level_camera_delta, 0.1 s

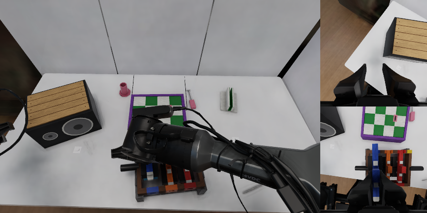R -35 468 201, -4 95 30, 99 0 13, 16. L -464 456 225, -25 89 39, 84 -1 54, 43. Camera 637, 0 79 61, 100 0 0

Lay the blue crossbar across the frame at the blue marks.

R504519505503503500484 L500500500500500500502
